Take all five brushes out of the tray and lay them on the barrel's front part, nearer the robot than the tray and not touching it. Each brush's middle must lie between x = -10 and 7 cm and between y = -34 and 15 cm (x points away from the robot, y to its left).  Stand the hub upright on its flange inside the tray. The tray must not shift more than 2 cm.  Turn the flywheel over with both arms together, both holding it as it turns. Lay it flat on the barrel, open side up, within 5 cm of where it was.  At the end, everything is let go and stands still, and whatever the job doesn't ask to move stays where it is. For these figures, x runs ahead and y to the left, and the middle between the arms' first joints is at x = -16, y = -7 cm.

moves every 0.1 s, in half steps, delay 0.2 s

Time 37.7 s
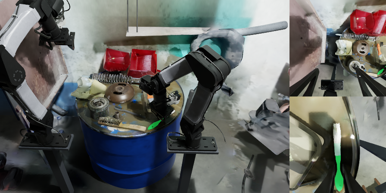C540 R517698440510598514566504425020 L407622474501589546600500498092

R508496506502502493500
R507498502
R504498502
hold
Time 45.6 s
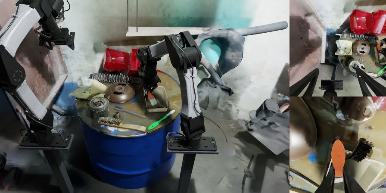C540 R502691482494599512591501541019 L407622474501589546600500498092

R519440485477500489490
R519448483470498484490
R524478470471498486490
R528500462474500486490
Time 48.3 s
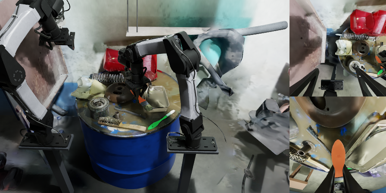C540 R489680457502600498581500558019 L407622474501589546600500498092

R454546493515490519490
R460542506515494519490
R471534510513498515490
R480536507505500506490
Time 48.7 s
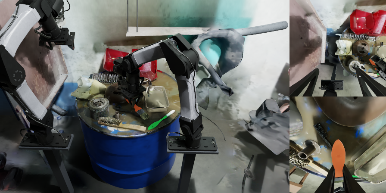C540 R484688452498600501577501564019 L407622474501589546600500498092

R486538502500500500490
R489538499
R490528498499498499490
R492520497499498499490
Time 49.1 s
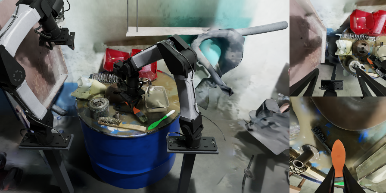C540 R483693453497600501577501564019 L407622474501589546600500498092

R493518495499498499490
R493520495499500499490
R499522493497500497490
R502524490496500493490
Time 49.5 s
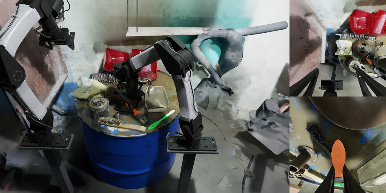C540 R483694453499600499577501564019 L407622474501589546600500498092

R503524489496498493490
R503524489496498493514
R503522489497498494512
R503520489499500496509
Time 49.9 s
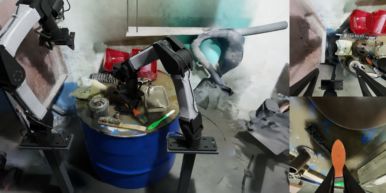C540 R483695452501600498577501564020 L407622474501589546600500498092

R500510492
R499508493
R500508494
R502508496
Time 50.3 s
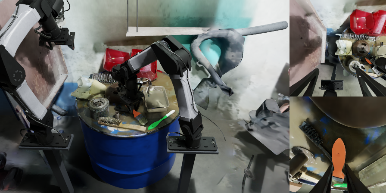C540 R484697452502600496576500565030 L407622474501589546600500498092

R503506497
R503504500
hold
hold
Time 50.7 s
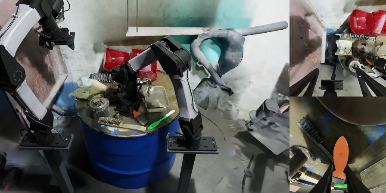C540 R484698451503600496576500565030 L407622474501589546600500498092

hold
hold
hold
R500468500507500507500
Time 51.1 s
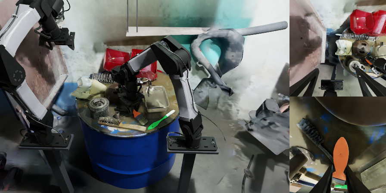C540 R484698451502600496577500564030 L407622474501589546600500498092

R499438501513500518500
R501418510520514519500
R496406522527528521500
R505418541527540518505
R521434554526546511505
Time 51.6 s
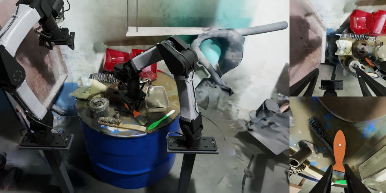C540 R485693450499600500577501564030 L407622474501589546600500498092

R533446570525548510500
R542450586526548508500
R538456581524540508500
R534458585525534510500
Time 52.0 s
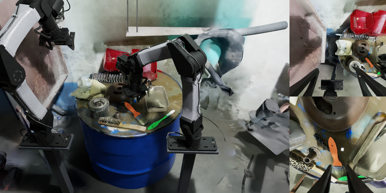C540 R485684455492599511587502548035 L407622474501589546600500498092

R529456592525530510500
R531452604528530513500
R518454586525522510500
R515454591526520511500
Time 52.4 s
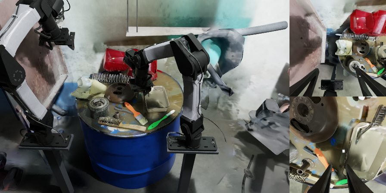C540 R493682466494598519596500529035 L407622474501589546600500498092

R516456599525520510500
R524460607525522510500
R520466597522520507500
R517476584520514504500
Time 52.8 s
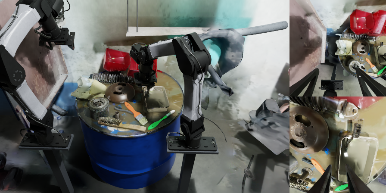C540 R497679476493596526598502518035 L407622474501589546600500498092

R513480574517512504500
R513478574517512504500
R513476572517510504500
R508476566517508504500
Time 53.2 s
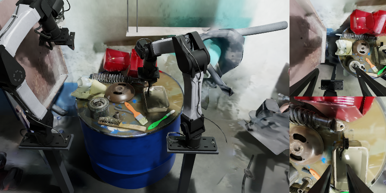C540 R501679484493595530599504510035 L407622474501589546600500498092

R507478558515506502500
R504478555515506502500
R504478553514504501500
R506478554515504502500
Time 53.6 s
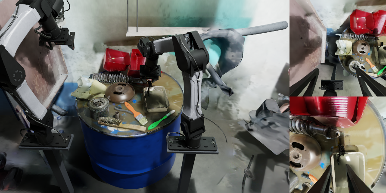C540 R503678489493594533600505506035 L407622474501589546600500498092

R507478556515506502500
R506478548514504501500
R502478544514502501500
R499476538513502499500
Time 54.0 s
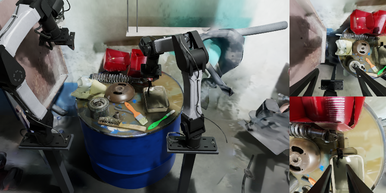C540 R504679492494594534600505504035 L407622474501589546600500498092

R499478538513502499500
R501478537513502499500
R500480535513502499500
R501482528510502499500
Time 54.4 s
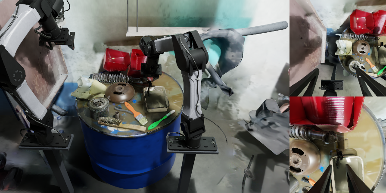C540 R504678493494594535600506504035 L407622474501589546600500498092

R502488520507500499500
R502494511
R501500504
hold
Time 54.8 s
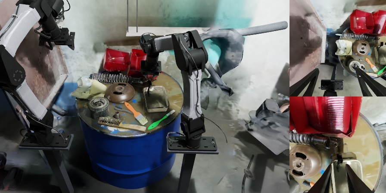C540 R504676497494592539600505503035 L407622474501589546600500498092

hold
hold
hold
R501522504495494497500
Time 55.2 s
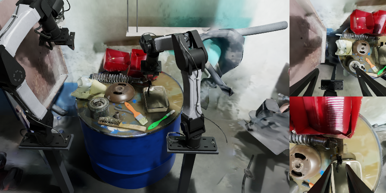C540 R504676497494592539600505503035 L407622474501589546600500498092

R501546510489486494500
R501560507485488492500
R500564500483490493500
R495546494487494498500
R493532495490496501500
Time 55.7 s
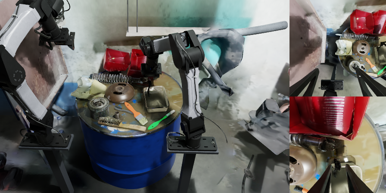C540 R505682499497593536600501506035 L407622474501589546600500498092

R492516497494498503500
R492508497496498504500
R492502494496498504487
R492502494496498504487
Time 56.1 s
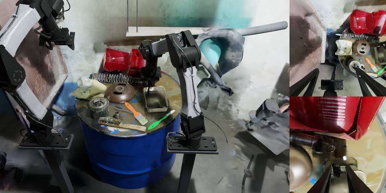C540 R505688499499595531600498508035 L407622474501589546600500498092

R493502493496498504493
R495506491496498504500
R496506490496498504500
R496506490
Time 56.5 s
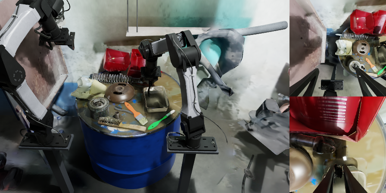C540 R505688499499595531600498508023 L407622474501589546600500498092

R498506491496500501487
R500506492496500501487
R502506493497500500491
R502504493497500500491
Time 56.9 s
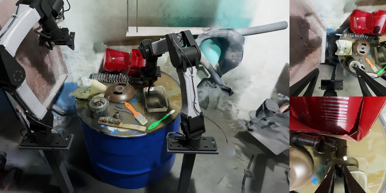C540 R504688499498595531600500509019 L407622474501589546600500498092

R503504495497500500491
R506492492500500500490
R508478490503500500490
R508456488508500503490
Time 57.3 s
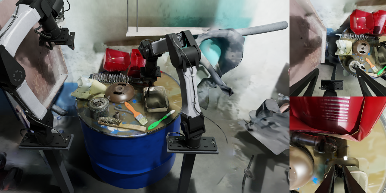C540 R504688499497595530600500509019 L407622474501589546600500498092

R508436485514500506490
R508428485503500503490
R506426492490500501490
R506434495477500499490
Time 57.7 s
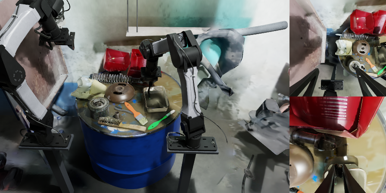C540 R505686497496595531600501509019 L407622474501589546600500498092

R506444492469500496490
R508470476459498491490
R512484462452498489490
R514492458462498491490
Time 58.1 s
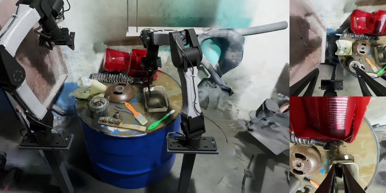C540 R504674501495596527600503508019 L407622474501589546600500498092

R513492461473498494490
R513494464482498495490
R507492478489498497490
R505490488493498498490
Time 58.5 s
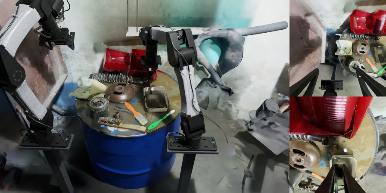C540 R505674499498599512600501508019 L407622474501589546600500498092

R502492490
R502494493
R503498495
hold
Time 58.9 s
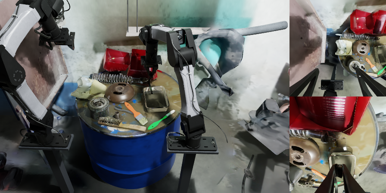C540 R505673497498600510600501509019 L407622474501589546600500498092

hold
hold
hold
hold
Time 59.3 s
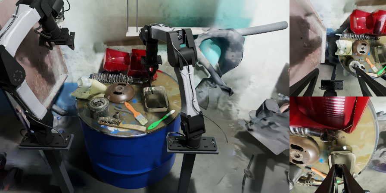C540 R505673496499600508600500509019 L407622474501589546600500498092

R481498476500490500490
R463494453500478500490
R454494434500470500490
R443492419501462499490
R442480420505460503490
R451474436510464505490
R451484439511462506490
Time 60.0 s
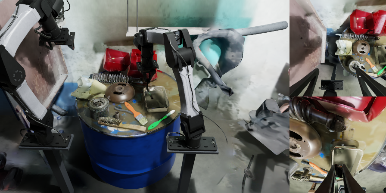C540 R500676487501600502597499523019 L407622474501589546600500498092

R451498439510460505490
R459500451508466506490
R458512457510462508490
R458522460510458508490
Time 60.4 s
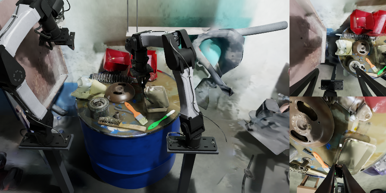C540 R493676476501600501591498542019 L407622474501589546600500498092

R456540472514452512490
R452550489516448515490
R459534505518460517490
R465532515519474515490
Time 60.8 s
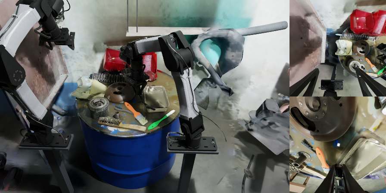C540 R489682469502600500582499557019 L407622474501589546600500498092

R471534515515486514490
R478534506511492509490
R483534502504494504490
R486540499500496500490
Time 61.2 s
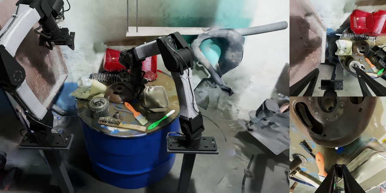C540 R486689470497600504573500569019 L407622474501589546600500498092

R488538495
R492532491497496497490
R493522490499496499490
R496520490497498497490
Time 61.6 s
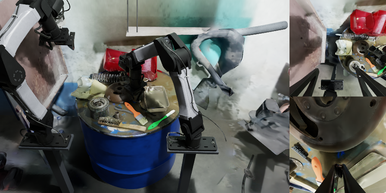C540 R486694470498600503572500569019 L407622474501589546600500498092

R495516491
R496516490497498497490
R499514487496498496490
R501512486496498496490
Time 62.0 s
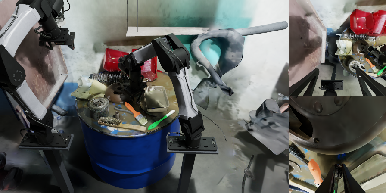C540 R486696469500600501572500569019 L407622474501589546600500498092

R499510487496498496514
R499510487497498497512
R499508487497498497509
R498502489
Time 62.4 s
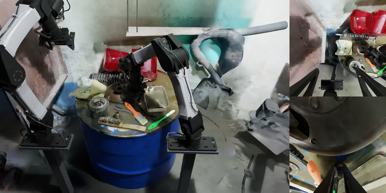C540 R487697469501600499572500569026 L407622474501589546600500498092

R498502489
R498502489
R500502492
R505502493
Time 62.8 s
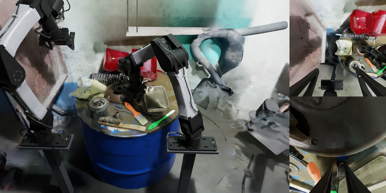C540 R486698469501600499571500570030 L407622474501589546600500498092

R504502496
R504502496
R504502496
R504502496
R504502496
R504502496
R503500497
hold
